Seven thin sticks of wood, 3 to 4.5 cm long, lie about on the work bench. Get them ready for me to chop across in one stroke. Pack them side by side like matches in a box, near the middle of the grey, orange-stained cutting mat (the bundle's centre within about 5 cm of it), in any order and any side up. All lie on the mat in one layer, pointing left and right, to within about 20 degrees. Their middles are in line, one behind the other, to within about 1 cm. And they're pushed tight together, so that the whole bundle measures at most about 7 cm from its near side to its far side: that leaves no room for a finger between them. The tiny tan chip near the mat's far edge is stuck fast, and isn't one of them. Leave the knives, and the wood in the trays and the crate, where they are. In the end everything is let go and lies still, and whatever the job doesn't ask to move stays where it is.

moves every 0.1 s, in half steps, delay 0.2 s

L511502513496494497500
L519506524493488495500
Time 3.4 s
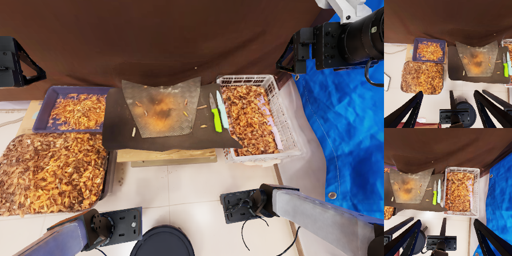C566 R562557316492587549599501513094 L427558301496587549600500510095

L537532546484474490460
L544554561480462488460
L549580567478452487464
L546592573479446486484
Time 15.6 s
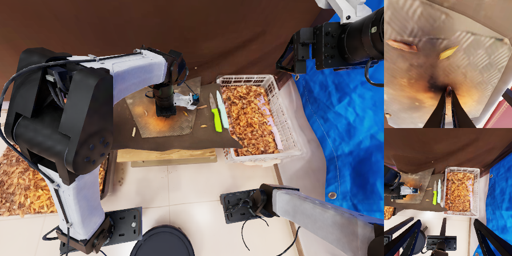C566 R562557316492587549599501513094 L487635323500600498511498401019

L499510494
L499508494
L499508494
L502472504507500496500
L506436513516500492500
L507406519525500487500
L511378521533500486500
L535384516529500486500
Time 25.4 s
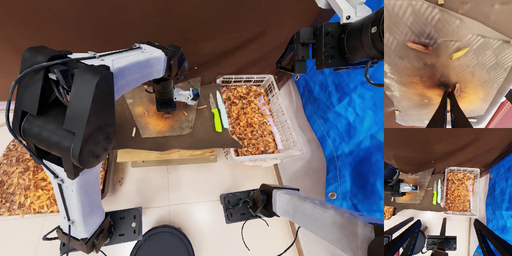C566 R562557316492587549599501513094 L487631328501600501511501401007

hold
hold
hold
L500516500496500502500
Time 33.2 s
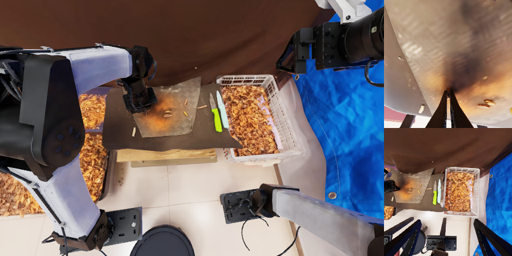C566 R562557316492587549599501513094 L466635326500600499593501537007

L507406523530500492500
L507378528538500490500
L514390524532516493500
L519422515521532498500
L531458509513562503500
L541468511508584507500
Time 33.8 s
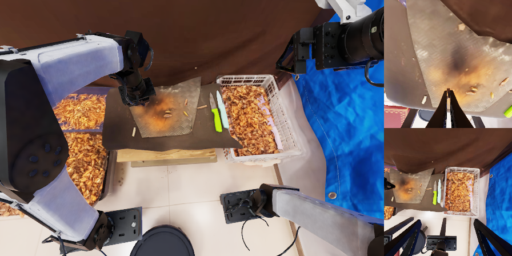C566 R562557316492587549599501513094 L467623330503599512596494529007

L551472512507602510500
L554478513507610510500
L551486508504612512500
L547488505502614513500
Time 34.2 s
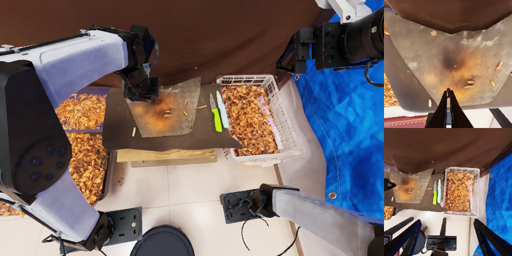C566 R562557316492587549599501513094 L473621332504599514599497489007

L550486506504616512500
L552484505504616512500
L552486505504616512500
L550488506504616512500
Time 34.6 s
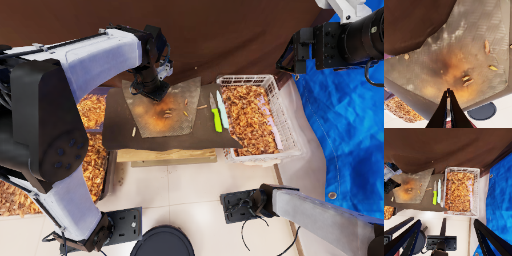C566 R562557316492587549599501513094 L479622333504599511579503439007

L542490504503600510500
L534490501503584510500
L521520492495554507500
L511550486486532507500
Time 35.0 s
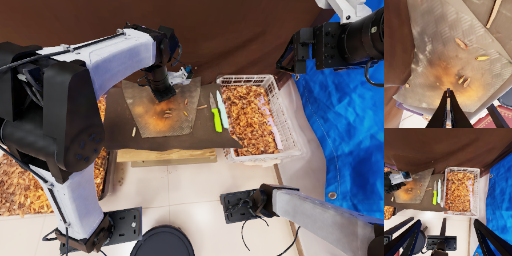C566 R562557316492587549599501513094 L486624335504599510539507408007

L504544487487516504500
L504520491492508502500
L508488498
L510472502504504496500
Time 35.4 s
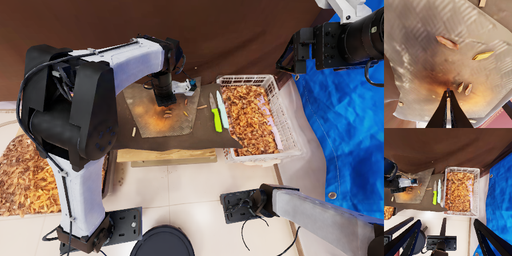C566 R562557316492587549599501513094 L486633333500600501527501404007

L513472503504502496500
L513472503504502494500
L511474504504502496500
L510476502
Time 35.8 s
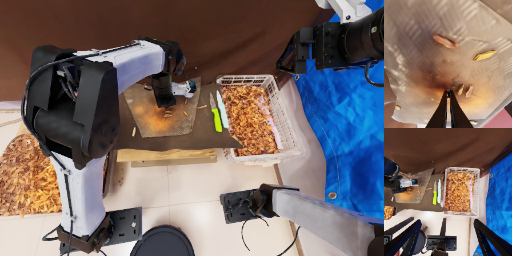C566 R562557316492587549599501513094 L486633333500600502526502403007

L508480498
L506480499
L504482500
L503490501
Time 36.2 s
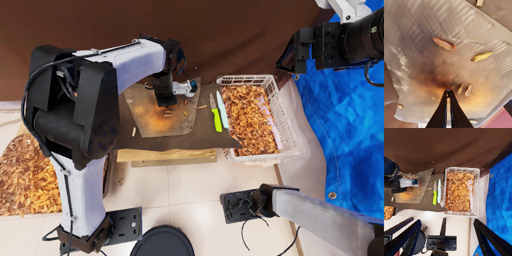C566 R562557316492587549599501513094 L487631333501600503525502403007

hold
L500504500
L500506500
L500504500
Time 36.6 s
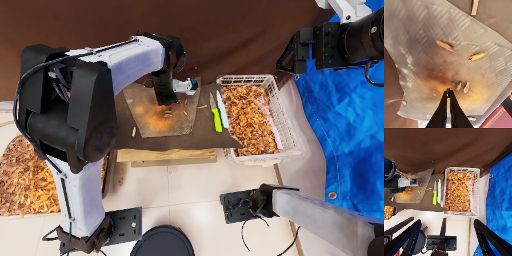C566 R562557316492587549599501513094 L487630333502600503525503403007

L500504500
L500504500
L500504500
L500504500
L499506498
L499506498
L497522495494498501500
L496536488490498503500
L496544487488498504500
L493550486487500504500
L494546487488500504500
L495538489490500503500
L496528491493498504500
L496524493495498503500
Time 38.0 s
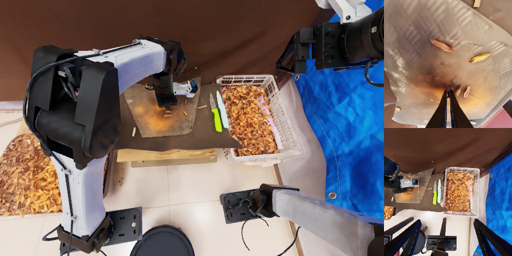C566 R562557316492587549599501513094 L487633332501600500525500403007

L496524493495500503505
L496524493495500503505
L496524493495500503500
L496522493
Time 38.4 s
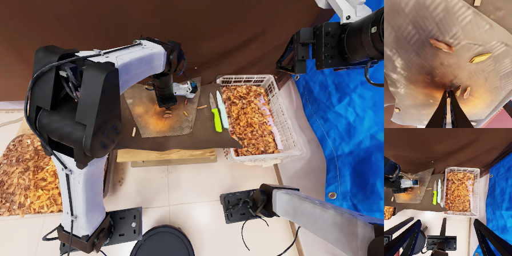C566 R562557316492587549599501513094 L487634332501600500525499403011

L497516495
L497512495
L499474503505498497500
L504438512515500495500
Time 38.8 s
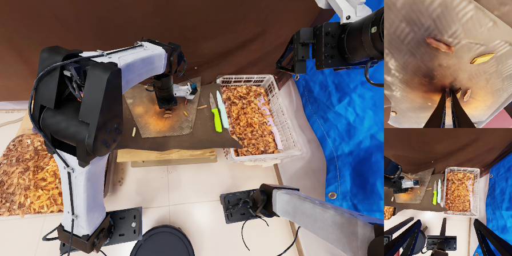C566 R562557316492587549599501513094 L487635332500600499525499403011

L505408515522500491500
L506380521529500487500
L515386517529516490500
L524410508521532494500
L540446495514564502516
L553462489512588505516
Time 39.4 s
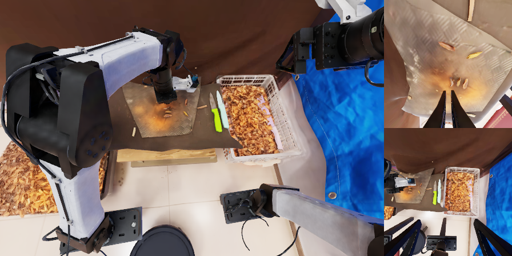C566 R562557316492587549599501513094 L488624334504600508521507403011

L559462488513604507509
L559462493513612507500
L557468494513616507500
L556474492512618510500
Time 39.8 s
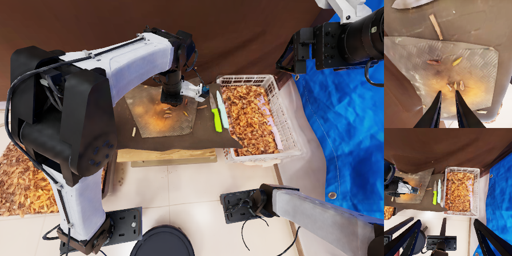C566 R562557316492587549599501513094 L498622330505599509469511405027

L546488490509602509500
L538494490506586508500
L516524492497556508500
L502552495489532510500
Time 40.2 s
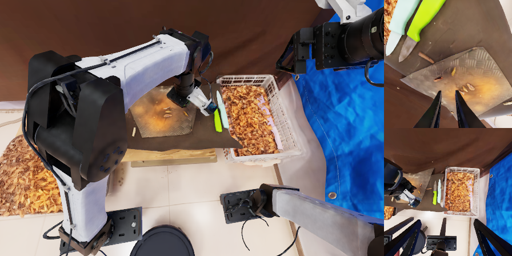C566 R562557316492587549599501513094 L506622328506599509428511431027

L498544496490516507500
L498522501496508504500
L503488505
L504476509505504497500
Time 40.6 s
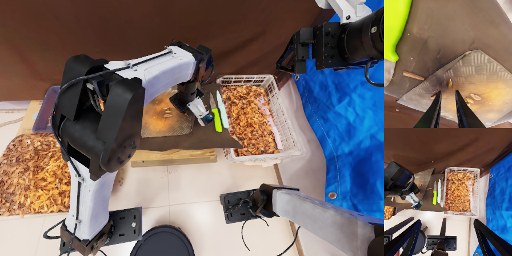C566 R562557316492587549599501513094 L505632326501600502422502437027

L504476509505502497500
L504474509505502497500
L504476507
L500480504
